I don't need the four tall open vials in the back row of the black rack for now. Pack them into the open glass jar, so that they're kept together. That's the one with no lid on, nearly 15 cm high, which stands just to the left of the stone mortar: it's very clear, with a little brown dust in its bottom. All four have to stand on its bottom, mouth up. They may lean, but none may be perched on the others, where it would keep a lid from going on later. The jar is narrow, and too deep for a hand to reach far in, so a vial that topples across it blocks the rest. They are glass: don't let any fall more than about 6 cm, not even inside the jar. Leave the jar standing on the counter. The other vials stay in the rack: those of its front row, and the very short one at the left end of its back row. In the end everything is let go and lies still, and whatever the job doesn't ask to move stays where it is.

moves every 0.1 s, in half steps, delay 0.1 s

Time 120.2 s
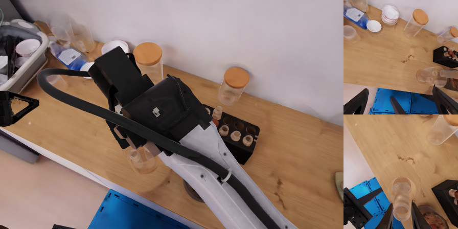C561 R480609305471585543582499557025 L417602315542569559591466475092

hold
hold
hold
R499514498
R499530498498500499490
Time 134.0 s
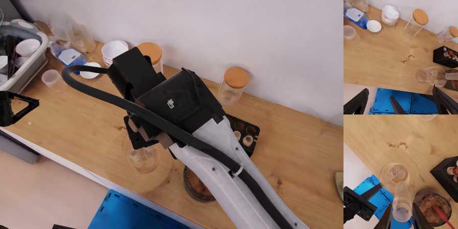C561 R489613301481592534591504540028 L417602315542569559591466475092

R492474486509504502490
R492474486507504502490
R492474486507504502490
R487474483507502502490
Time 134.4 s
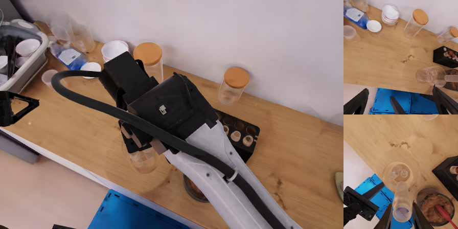C561 R487613299481592535591504540028 L417602315542569559591466475092

R485476483507502504490
R488474487509502504490
R494476491509504502490
R498476492509504502490
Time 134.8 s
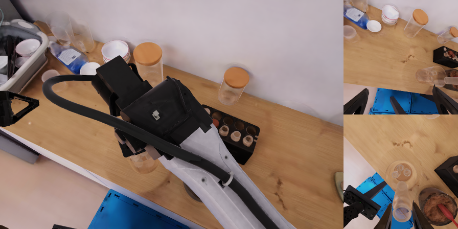C561 R485613298480592534591504541028 L417602315542569559591466475092

R499476496507504502490
R499476496507502502490
R498476494507502502490
R498476494507502502490
R499476496507502502490
R498476494507502502490
R499476496507502502490
R498476494507502502490
R498476494507502502490
R499476496507502502490
R498476494507502502490
R498476494507502502490
R499476496507502502490
R499476496507502502490
R498476494507502502490
R498476494507502502490
R498476494507502502490
R499476496507502502490
R499476496507502502490
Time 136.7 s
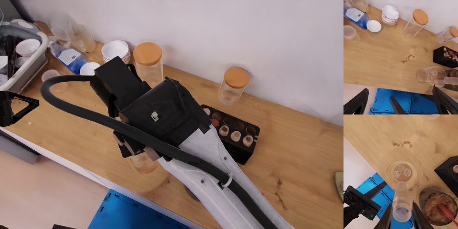C561 R485612298480592535591504540028 L417602315542569559591466475092

R499480496507502502490
R501482496507502502490
R500482494507502502490
R500482494
R500484494
R502484493
R502484493
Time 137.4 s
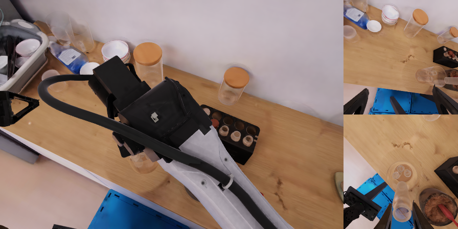C561 R485612298480591536591504540028 L417602315542569559591466475092

R502484493
R502482493
R502482493
R498496499502500499490
R495512503499498496490
R490530509498496492490
R487550512495494489490
R489560507493494489490
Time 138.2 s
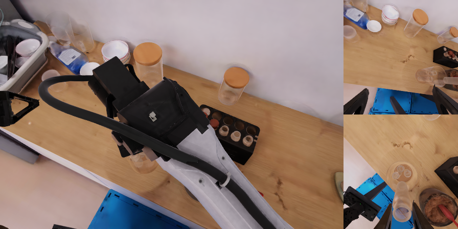C561 R484613298481592535591504540028 L417602315542569559591466475092

R495562497494494491490
R498570494494496491490
R500570494494496493490
R498566494497498495490
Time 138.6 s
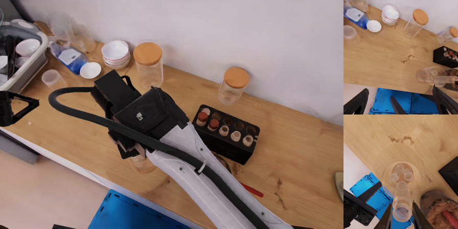C561 R483628300485594530591501542028 L417602315542569559591466475092

R497566497497498495490
R498558499497498497490
R498556499497498497490
R499550496497498495490
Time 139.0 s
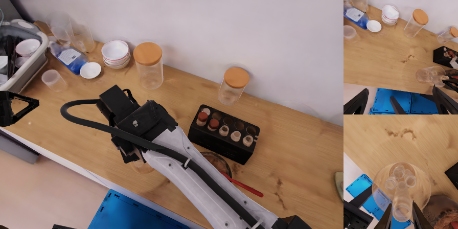C561 R482638301487595528591500542028 L417602315542569559591466475092

R501548496495498495490
R499534496497498495490
R499526496497498495490
R499520496497498497514
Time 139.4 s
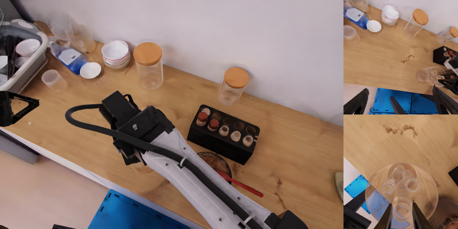C561 R482642300487595528591500542028 L417602315542569559591466475092

R499518496497498497505
R499518496
R501518496
R501518496
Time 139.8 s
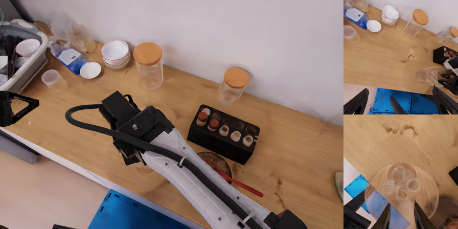C561 R482642300488595528591500542033 L417602315542569559591466475092

R501518496
R501518496
R499506496
R498490499
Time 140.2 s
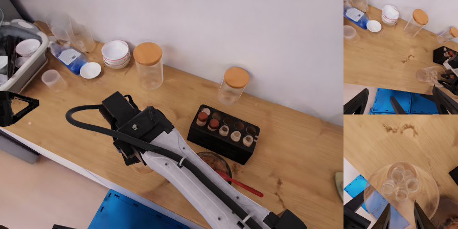C561 R482642300488596527591500542033 L417602315542569559591466475092

R498462499
R495434503
R498416499505498505500
R504416491505498505500
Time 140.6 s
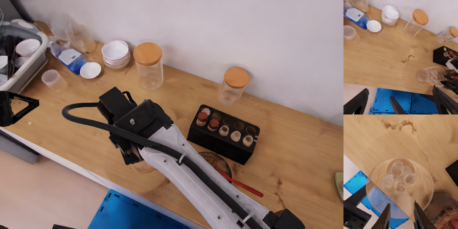C561 R484636299490596525591499542033 L417602315542569559591466475092

R505436488
R502446491505500505500
R501460496505500505500
R497466497505500505500
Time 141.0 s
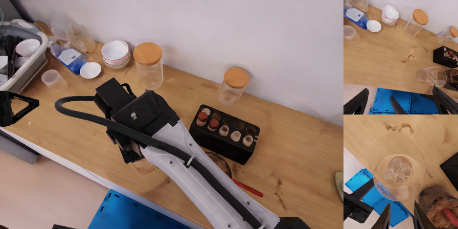C561 R485630298491597524591498542033 L417602315542569559591466475092

R498470499505500505500
R498470499505500505500
R498472499505500505500
R498472499505500505500
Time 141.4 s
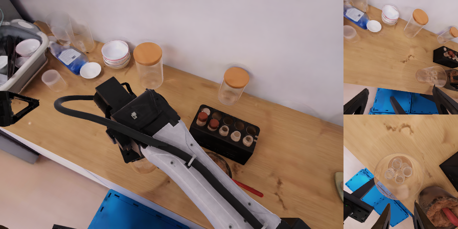C561 R485630298490597524591498542033 L417602315542569559591466475092

R498474499505500505500
R498474499505500505500
R498474499505500505500
R498474499505500505500
R498474499505500505500
R498474499505500505500
R497478497
R499482496
R501484496
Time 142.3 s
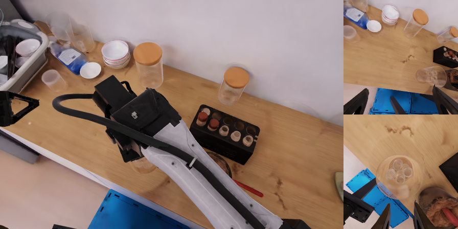C561 R484628298489596525590499543033 L417602315542569559591466475092

R501488498
R501488498
R501488498
R501490498
R501490498
R501490498
R501490498
R501490498
R501492498
R499494498
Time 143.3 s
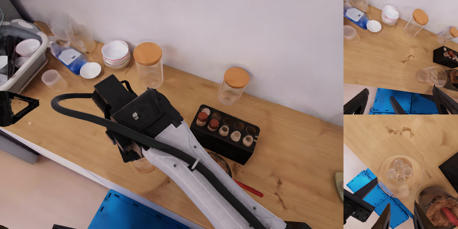C561 R485627298488596526590499543033 L417602315542569559591466475092

R500498500
hold
hold
hold
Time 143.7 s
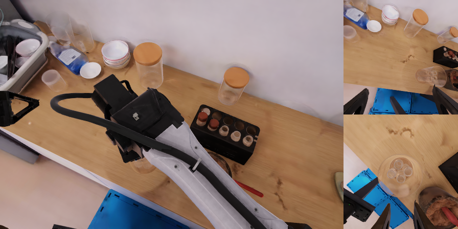C561 R485627297488596526590499543033 L417602315542569559591466475092

hold
hold
hold
hold
